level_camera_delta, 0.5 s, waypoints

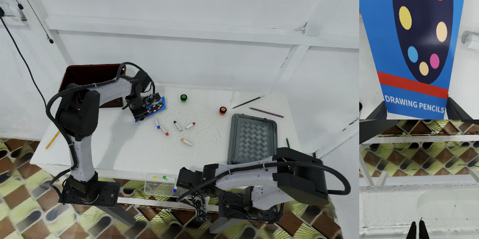R 96 850 223, -2 98 19, -99 -4 10, 2. L -186 810 568, -4 99 16, 49 16 -86, 63. Camera 850, 1 84 55, 100 -1 0

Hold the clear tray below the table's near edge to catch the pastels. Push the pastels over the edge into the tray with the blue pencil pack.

R515507489494499497498 L486502493501499504494
